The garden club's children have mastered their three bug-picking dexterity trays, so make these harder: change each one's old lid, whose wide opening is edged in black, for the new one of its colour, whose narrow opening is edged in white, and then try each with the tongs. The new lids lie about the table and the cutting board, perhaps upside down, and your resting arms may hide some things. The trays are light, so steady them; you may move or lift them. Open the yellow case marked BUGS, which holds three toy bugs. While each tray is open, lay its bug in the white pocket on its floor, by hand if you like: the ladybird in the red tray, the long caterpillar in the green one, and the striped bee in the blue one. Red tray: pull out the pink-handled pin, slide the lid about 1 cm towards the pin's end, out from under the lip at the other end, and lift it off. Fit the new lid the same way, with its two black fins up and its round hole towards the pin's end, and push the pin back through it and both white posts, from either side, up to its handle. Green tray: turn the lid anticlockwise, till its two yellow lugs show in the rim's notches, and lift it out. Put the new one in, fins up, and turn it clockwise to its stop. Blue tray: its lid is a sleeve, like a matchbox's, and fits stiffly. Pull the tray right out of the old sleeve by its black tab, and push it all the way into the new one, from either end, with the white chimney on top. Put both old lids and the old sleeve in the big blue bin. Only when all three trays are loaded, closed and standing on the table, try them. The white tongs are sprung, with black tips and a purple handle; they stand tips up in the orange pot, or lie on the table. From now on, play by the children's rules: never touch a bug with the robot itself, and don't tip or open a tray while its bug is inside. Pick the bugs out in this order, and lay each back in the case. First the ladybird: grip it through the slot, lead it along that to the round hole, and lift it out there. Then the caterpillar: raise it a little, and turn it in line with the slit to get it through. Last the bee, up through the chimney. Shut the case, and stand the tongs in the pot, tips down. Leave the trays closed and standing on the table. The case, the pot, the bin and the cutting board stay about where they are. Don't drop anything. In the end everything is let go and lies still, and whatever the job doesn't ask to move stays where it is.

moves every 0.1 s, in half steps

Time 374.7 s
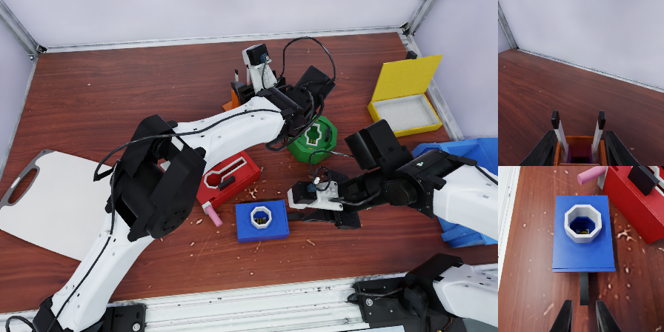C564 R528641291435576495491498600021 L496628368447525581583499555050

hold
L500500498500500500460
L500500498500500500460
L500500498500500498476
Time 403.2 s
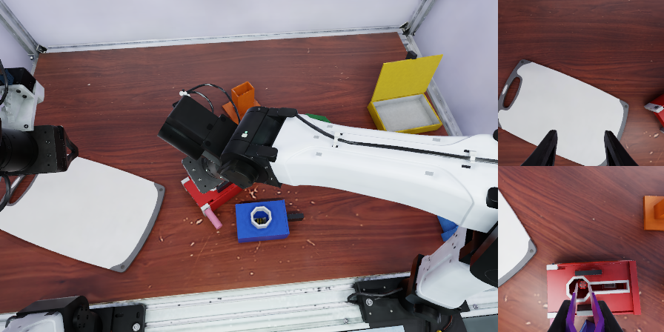C564 R480625312469585542581500559024 L420609308497588547600499510047

hold
R497500494500496498500
R493500489500492498500
R491500491500492498500
R494500495500494498500
R496500498
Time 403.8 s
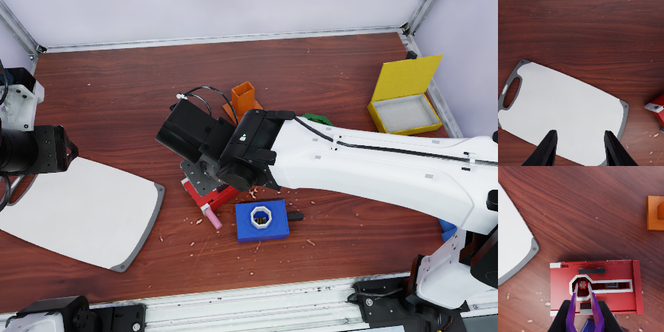C564 R479625311469585542580500560024 L420609308497588547600499510047

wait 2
R500494502
R502486504
R502476504
R502466504
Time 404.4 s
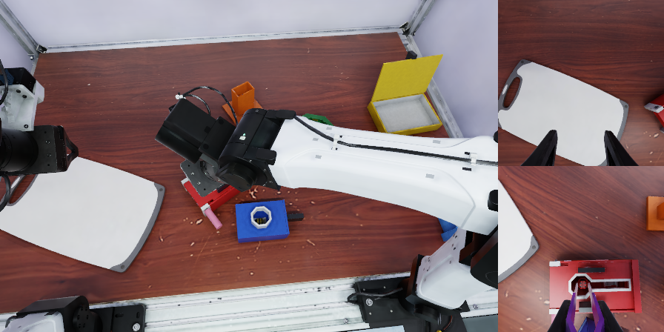C564 R480625310469586542579499561024 L420609308497588547600499510047

R500458504
R500456504
R502454502
R504450502
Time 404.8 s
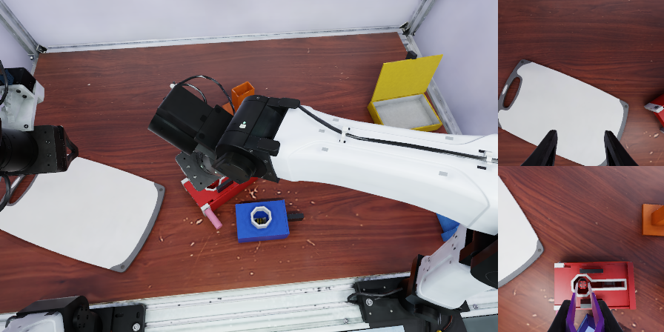C564 R479619311468585542579499561024 L420609308497588547600499510047

R506464503
R508476501
R508488501
R506490501
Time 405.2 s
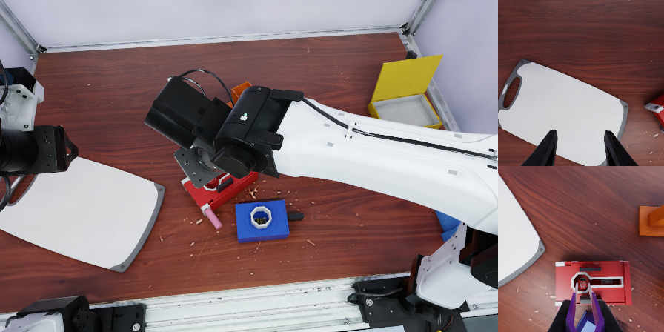C564 R479617311469586541579499561024 L420609308497588547600499510047

R502488502
R502486502
R500486502
R498488500
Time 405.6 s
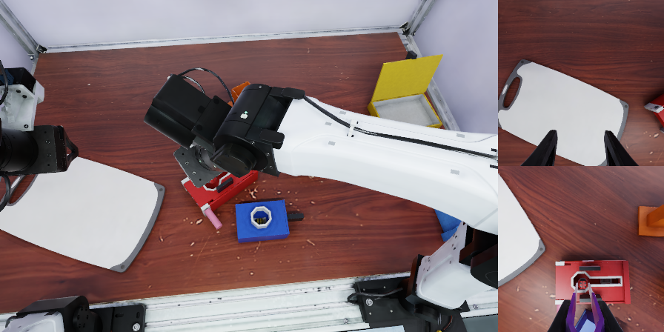C564 R479616311469586541579499562024 L420609308497588547600499510047

R500492500
hold
hold
hold
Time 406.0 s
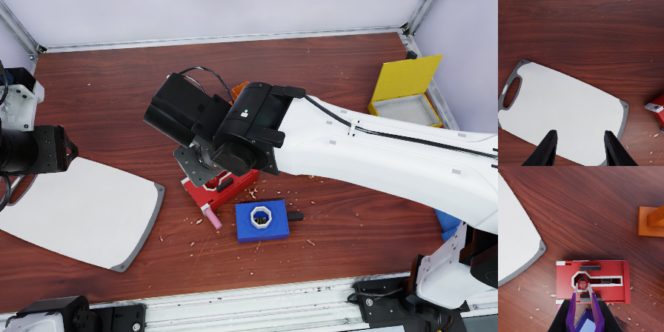C564 R479616310469586541579499562024 L420609308497588547600499510047

hold
hold
R510466501500504502500
R520434502
R539410512500510502500
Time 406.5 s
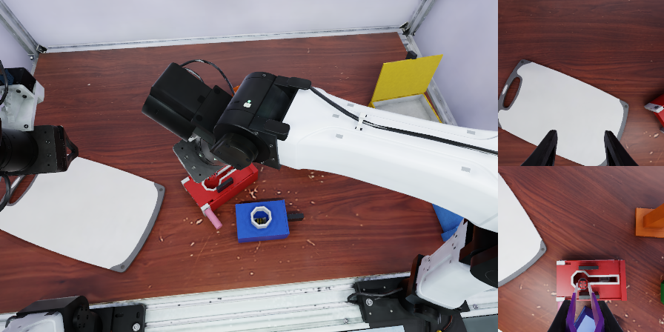C564 R480610311469586541579500561024 L420609308497588547600499510047

R558402520500514502500
R589418535498522498500
R610434547496528496500
R627456559497536494500
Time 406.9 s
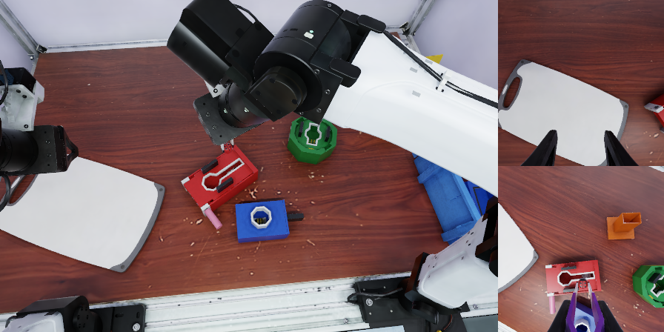C564 R492596319472584546586501552024 L420609308497588547600499510047

R632468565496540496500
R636482568496542496500
R636490570498544498500
R638502566498544498500
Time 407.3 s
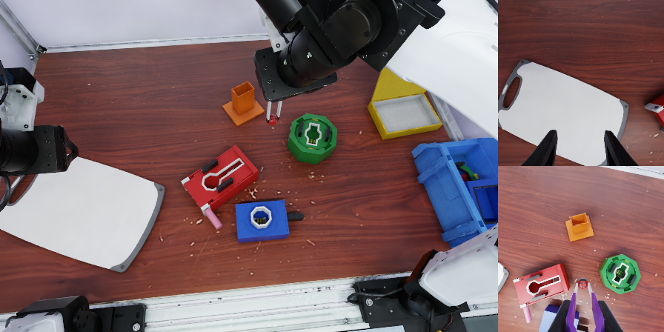C564 R514591333483585551595501530024 L420609308497588547600499510047

R639514562496544498500
R639526554496544496500
R636530552496542498500
R636536546498542498500
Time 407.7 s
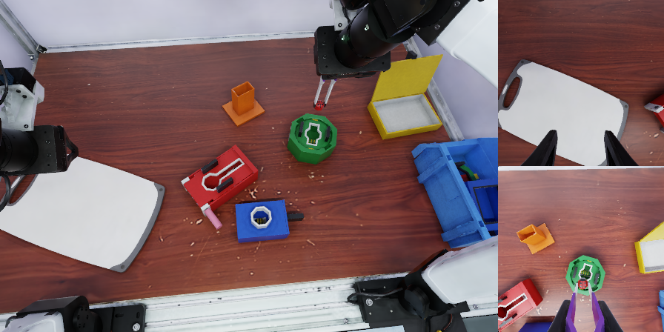C564 R538593343498586551600500505024 L420609308497588547600499510047

R636534546500542500500
R635536539502542500500
R633538537504542500500
R634542531504540500500
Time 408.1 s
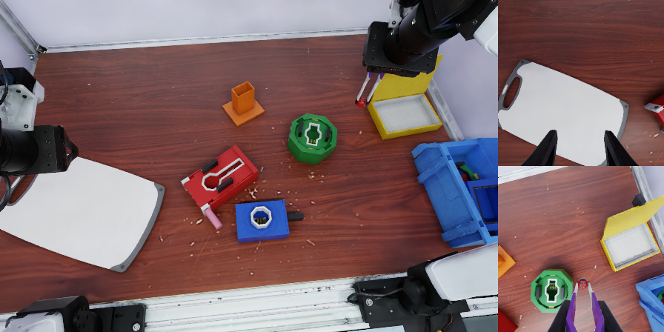C564 R563599349511586549598499479024 L420609308497588547600499510047

R636544527504540500500
R637546521504538500500
R635548517506538501500
R633554515506536501500
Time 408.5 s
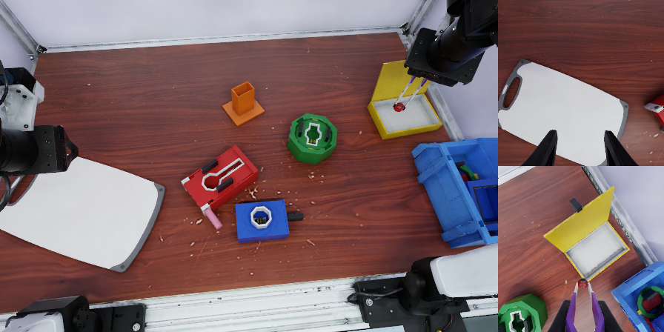C564 R587606351523586545590499456024 L420609308497588547600499510047

R633556515506536501500
R618556522504530500500
R606562530502526500500
R576568542500516500500
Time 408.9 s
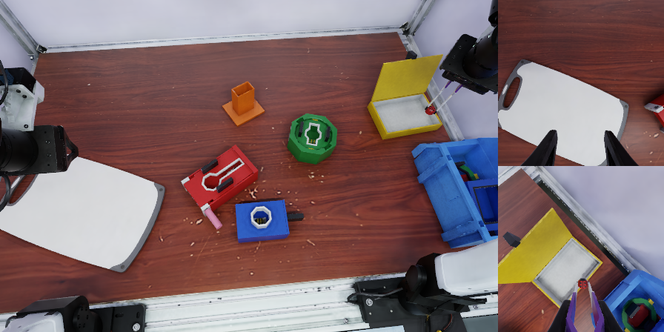C564 R608612353531585542580500440024 L420609308497588547600499510047

R558566548498510500500
R528548539
R511528527
R504508520
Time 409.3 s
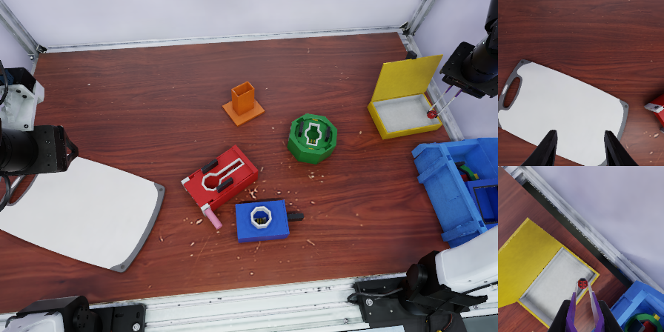C564 R613619357533586539578499437024 L420609308497588547600499510047

R502502516
R501504514
R501506512
R501508510
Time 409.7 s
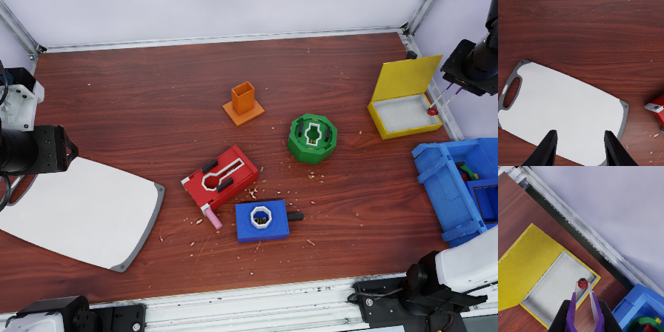C564 R613618358533585541578500437024 L420609308497588547600499510047

R499508506
R500506504
hold
hold
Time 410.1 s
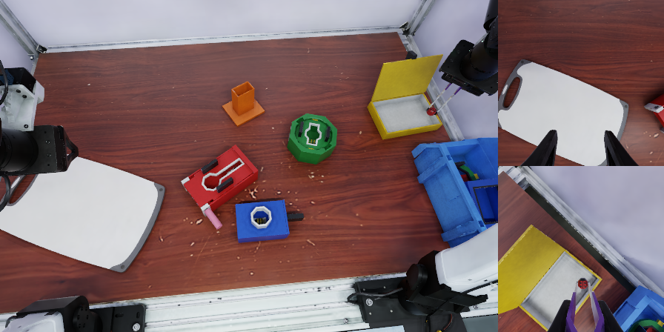C564 R613619359533585541578500437024 L420609308497588547600499510047

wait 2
R496516502498498502500
R491526505
R489532505496496502500
R492536501
R492538497494498501500
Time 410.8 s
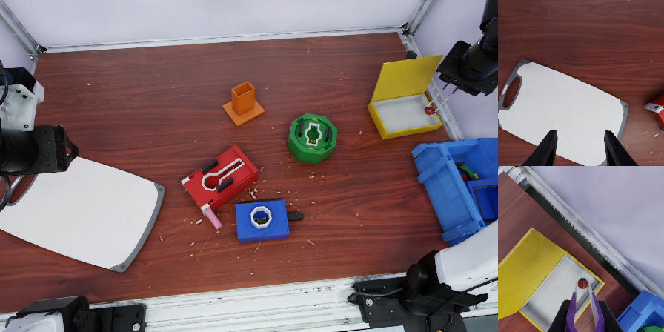C564 R613621360533585541578500438024 L420609308497588547600499510047

R491540493494498501500
R493534491
R493532491
R493532491
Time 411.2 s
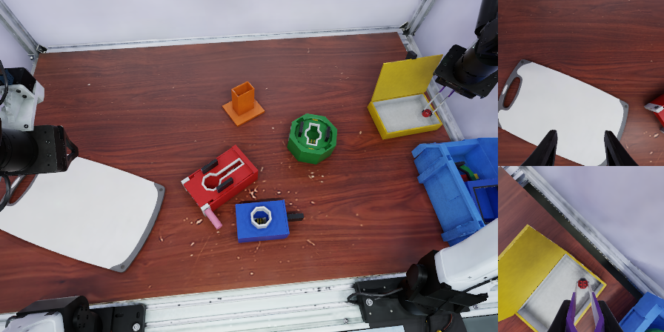C564 R613624361532585541578500438024 L420609308497588547600499510047

R493536491
R493536489
R493528491
R493522491
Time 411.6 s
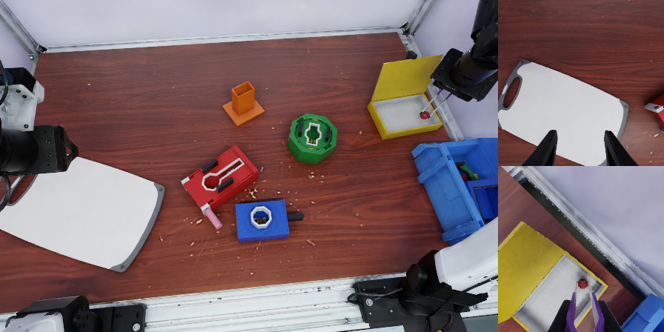C564 R613626361532585541578500438024 L420609308497588547600499510047

R493520489
R491520489
R491520487
R493516489
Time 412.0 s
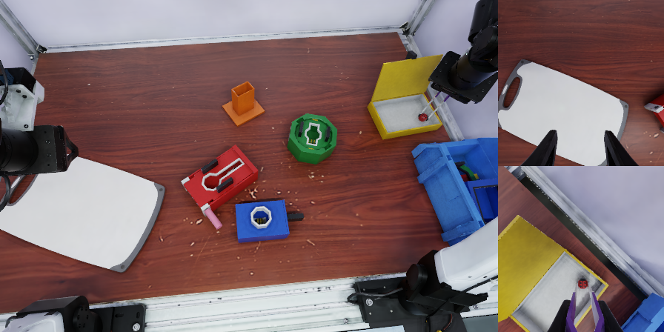C564 R613628360532586540579499438024 L420609308497588547600499510047

R497508494
R498502498
hold
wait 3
R498502498500500500514
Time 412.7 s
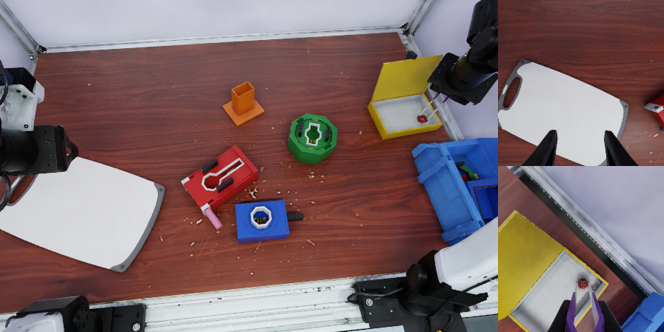C564 R612628360532586539579499438026 L420609308497588547600499510047

R498502498500500500506
hold
R502496500502500500495
R504496500
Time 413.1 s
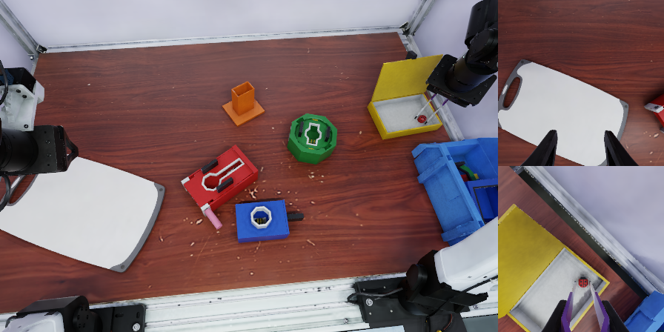C564 R612629359531587539579499439030 L420609308497588547600499510047

R504496500
R504496500
R502496500
R502496500
R500496500
hold
R500496500
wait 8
R502470500
R502442500502502500500
R501428510
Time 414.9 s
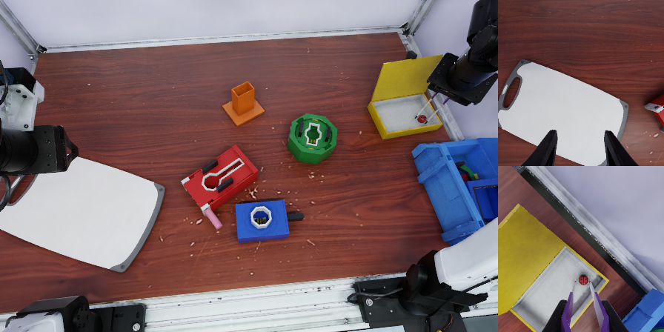C564 R612626359531587539579499439030 L420609308497588547600499510047

R502420520502498498500
R493430531498490500500
R484444537492482501500
R460466540484464500500
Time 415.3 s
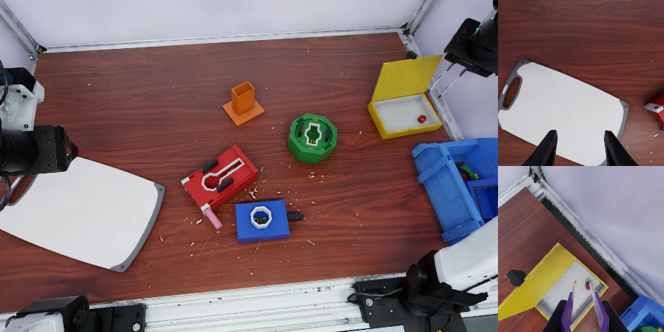C564 R612610366530584546582501443030 L420609308497588547600499510047

R436490540476450502500
R399506528470428501500
R375506524470414501500
R361510508472404501500
